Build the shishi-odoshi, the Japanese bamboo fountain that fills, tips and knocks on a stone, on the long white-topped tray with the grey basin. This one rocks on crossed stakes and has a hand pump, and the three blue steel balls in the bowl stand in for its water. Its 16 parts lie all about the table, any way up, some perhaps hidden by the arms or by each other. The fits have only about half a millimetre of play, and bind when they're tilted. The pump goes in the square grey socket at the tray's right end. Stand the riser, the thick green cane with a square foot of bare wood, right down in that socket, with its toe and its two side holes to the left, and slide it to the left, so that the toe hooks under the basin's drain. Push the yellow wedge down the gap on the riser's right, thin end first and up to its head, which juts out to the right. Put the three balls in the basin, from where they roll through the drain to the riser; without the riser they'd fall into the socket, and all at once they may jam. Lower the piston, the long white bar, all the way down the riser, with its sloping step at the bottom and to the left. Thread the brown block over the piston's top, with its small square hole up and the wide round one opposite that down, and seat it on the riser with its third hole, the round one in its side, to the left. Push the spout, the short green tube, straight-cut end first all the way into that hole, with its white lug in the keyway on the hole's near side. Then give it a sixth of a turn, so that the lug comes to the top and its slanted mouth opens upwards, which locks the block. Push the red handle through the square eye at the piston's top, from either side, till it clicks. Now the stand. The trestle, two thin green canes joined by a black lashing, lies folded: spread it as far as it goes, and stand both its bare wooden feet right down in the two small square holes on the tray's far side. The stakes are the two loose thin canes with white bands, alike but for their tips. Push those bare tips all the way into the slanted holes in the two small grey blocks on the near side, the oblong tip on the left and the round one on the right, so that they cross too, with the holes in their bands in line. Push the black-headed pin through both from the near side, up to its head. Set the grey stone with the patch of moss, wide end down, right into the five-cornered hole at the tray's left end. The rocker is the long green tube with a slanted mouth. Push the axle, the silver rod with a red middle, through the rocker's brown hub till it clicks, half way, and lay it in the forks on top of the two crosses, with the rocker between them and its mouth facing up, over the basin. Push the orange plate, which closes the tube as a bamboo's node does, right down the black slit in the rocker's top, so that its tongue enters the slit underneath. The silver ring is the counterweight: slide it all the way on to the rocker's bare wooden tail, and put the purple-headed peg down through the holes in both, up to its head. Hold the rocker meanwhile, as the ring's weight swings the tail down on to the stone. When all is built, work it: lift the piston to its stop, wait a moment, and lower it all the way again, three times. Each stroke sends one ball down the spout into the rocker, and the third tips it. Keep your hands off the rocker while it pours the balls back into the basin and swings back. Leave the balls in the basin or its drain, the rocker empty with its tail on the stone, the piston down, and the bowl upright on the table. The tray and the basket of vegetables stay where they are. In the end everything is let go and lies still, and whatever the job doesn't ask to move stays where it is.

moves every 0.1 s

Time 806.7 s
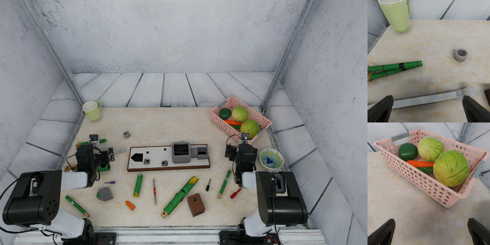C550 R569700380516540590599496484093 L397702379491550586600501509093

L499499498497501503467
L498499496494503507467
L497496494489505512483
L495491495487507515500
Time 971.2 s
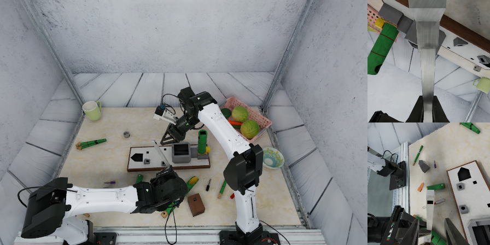C550 R478656355425561475507545589032 L486684342508542590412546486012

L499503500
L499503500
L499503500
L499503500
L499503500
L499503499
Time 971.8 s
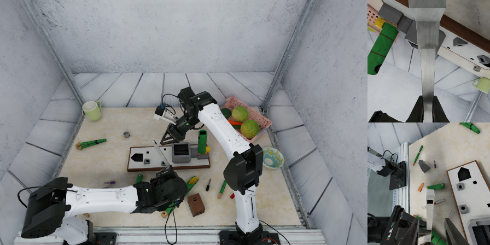C550 R478656355425561475507545589032 L486684342508542590412546486012

L500502499
hold
hold
hold
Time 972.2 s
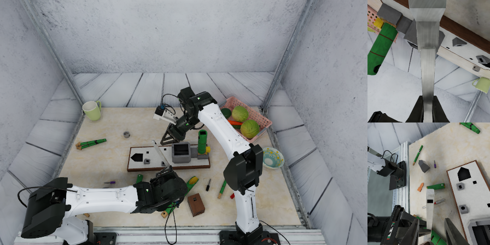C550 R478656355425561475507545589032 L486684342507543590412546485012

hold
R493504498
R488508496499500499500
R487507495
R486505496
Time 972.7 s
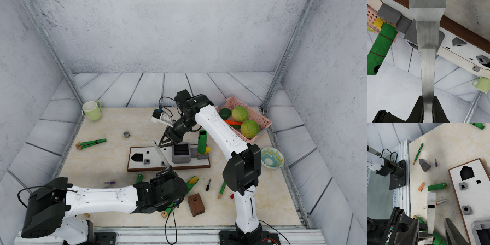C550 R476659353426562473507547588032 L486684342507543590412546485012

R488505498
R490506499
R490503498
R491500498
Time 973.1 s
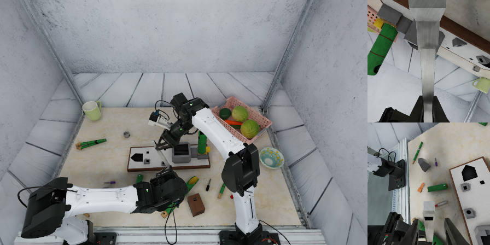C550 R473663352427562473508548587033 L486684342507543590412546486012

R493497499502501502500
R493495499503501502500
R493495498503501502500
R493495497503500502500
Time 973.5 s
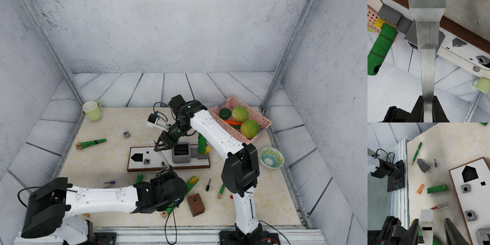C550 R471665352427562473509548587033 L486684342507543590412546486012

R495494498502500502500
R497493499
R498493500
R498493499
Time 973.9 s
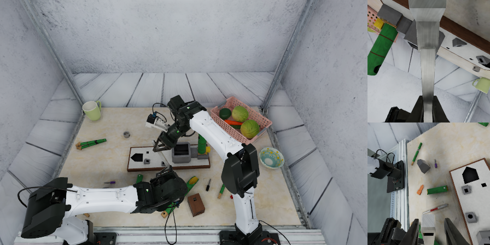C550 R470665352426562473509548588033 L486684342507543590412546486012

R499493499
R499493499
R499494499
R499496499
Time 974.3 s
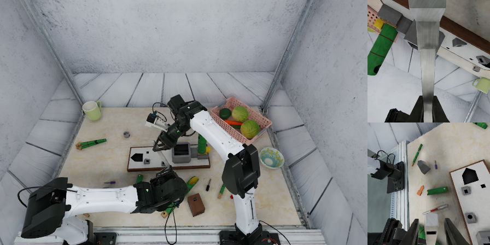C550 R470664352426562474508547588033 L486684342507543590412546486012

R499498499
hold
hold
hold
R500500500500500500468
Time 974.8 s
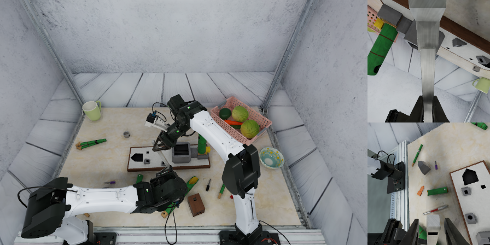C550 R470663352426562474508546588023 L486684342507543590412546486012

R500500500500500500468
R500500500500500500487
R500499500500500500490
R500500500500500500490
R500499500500500500490
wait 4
L500501500500500500514
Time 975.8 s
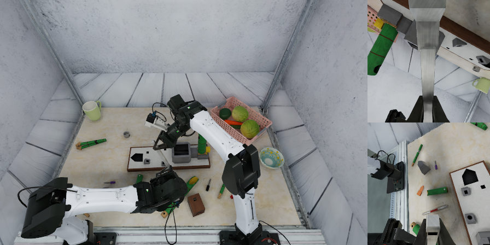C550 R470663352426562474508546588012 L486684342507543590412546486012

L500501500500500500514
L500501500500500500512
hold
hold
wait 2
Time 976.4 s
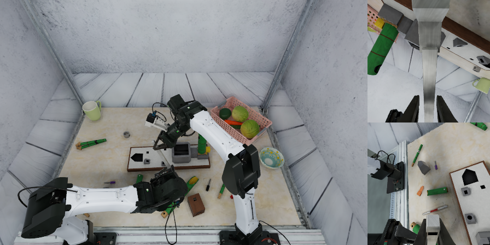C550 R470663352426562475508546588012 L486684342508543590412546486024

hold
hold
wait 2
R506494503503504498490 L498497491
R511487506506507497490 L497492482
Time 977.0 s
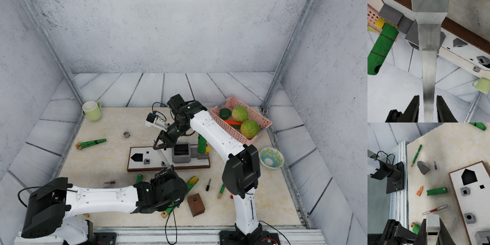C550 R470663352426563476510545589012 L486684341508543590412546486024

R520477510510512494490 L496488477498499499500
R527469513514516493490 L495481477496498496500
R531466516516519492490 L494481489491495492500
R534465521517521492490 L493485499487493489500
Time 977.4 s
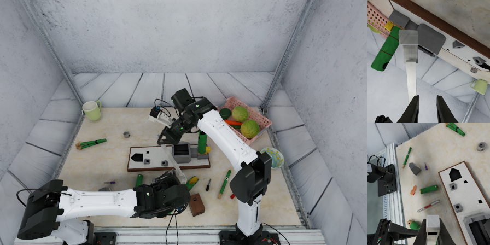C550 R476653353427569494523533592012 L488680335509546588415549483025

R525478519512517494490 L495490502489495491500
R525481520511518494490 L497494508487494488500
R527482521511520493490 L499496512484494486500
R531475524514523494490 L503494517482492482500
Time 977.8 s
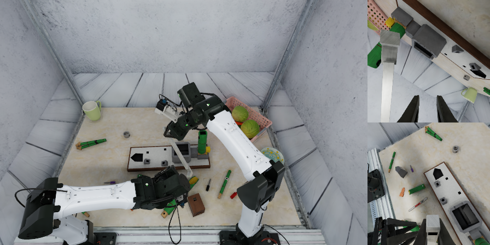C550 R483646357432572513539521590012 L488678339509555583423557471025

R534467525517524496490 L507493518481492480500
R535462525518525498490 L509498516480493481500
R534461527519526499490 L509503514479494481500
R533462529519527500490 L509503514478493481500
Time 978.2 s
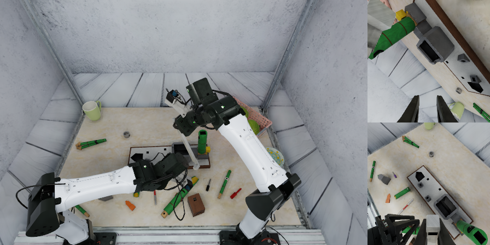C550 R493635360440571537558507581012 L490675347514566574439565454025

R532463531519527501490 L510502513478493480500
R532462531519528502490 L512499514479493479500
R533461531519528504490 L512499513479494478500
R533459531519528505490 L511499513479494478500
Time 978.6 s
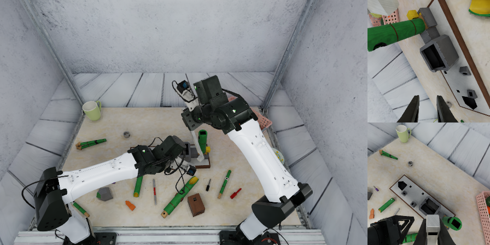C550 R501626364451564559575497566012 L492674354522574564458566438025

R533458530520528506490 L512499513479494478500
R533458530520528507490 L514497513479494478500
R533458530520528508490 L515497513479495477500
R533463529520528510490 L515496513479495477500
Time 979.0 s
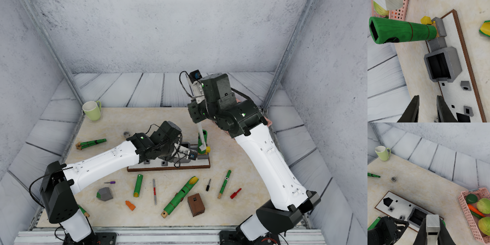C550 R509616369463552577588493547012 L495673362533578553477561424025

R534467528520528510490 L514495513479496476500
R533474527520528511490 L516494514479496476500
R533476527520528511490 L516493514479497476500
R529479525518525511490 L518491515479498475500
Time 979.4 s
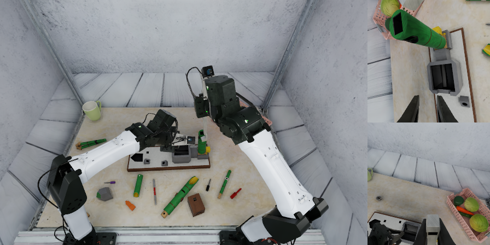C550 R517612373478539590596494526012 L497672369546578542495549413025

R526479522517522510490 L518490515479498475500
R520486518514516509490 L518488516479499474500
R516494514512512507490 L519487516480500474500
R511502511510509505490 L519486517480501474500
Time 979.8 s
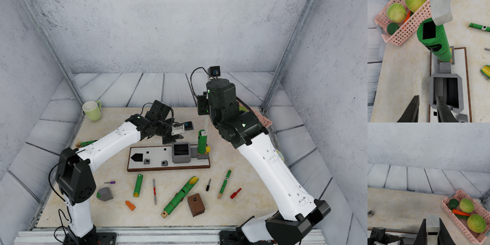C550 R521613376487531594599498514012 L500671377560574531509532406025

R508505510508507504490 L519485516481502475500
R507501510508506503490 L516486509485503480500
R506494509508506503490 L514486506487504482500
R506490509508505503490 L513487504488505484500
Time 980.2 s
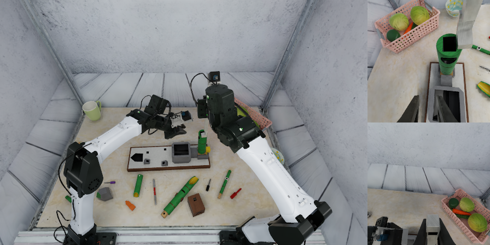C550 R521616376488530595599498513012 L502670382571567522514517403025

R506489508507505503490 L512486506489505485500
R506491507506505503490 L509488507490504487500
R506492507506505502490 L507491503493503490500
R505493506505504502490 L506491501493504490500
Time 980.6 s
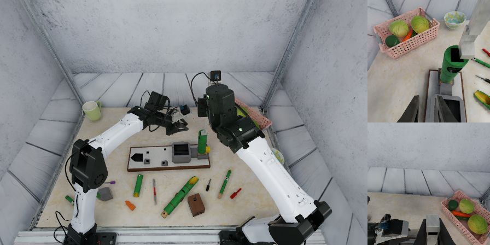C550 R522615377490527596599499511012 L505668386578560516515507401025

R504494505504503502490 L507491502493504490500
R503494503503502501490 L507491505493504490500
R501496502 L505492506494503491500
L504492502495503492500
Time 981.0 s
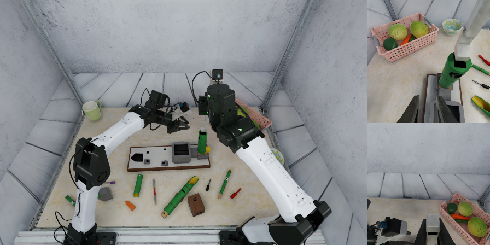C550 R523613379492524597600500508012 L506668388582556512514500401025

L503492499497503494500
R499502500 L503491498498503495500
R499502500 L502492499499503496500
R499502500 L502493499499503496500
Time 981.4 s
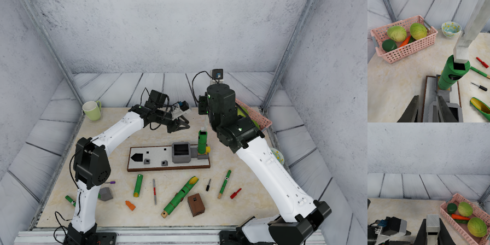C550 R523613379492524597600501508012 L506667388583555511514498401025

L501495499499503497500
L501497499499502497500
hold
hold
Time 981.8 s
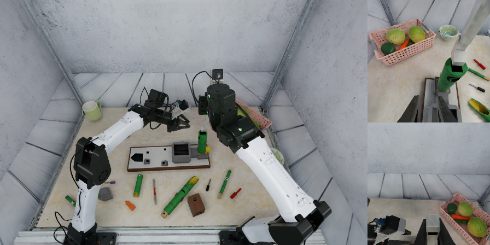C550 R523613379492524597600501508012 L507666388585552509512497401025

hold
hold
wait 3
L499502500
L499502500
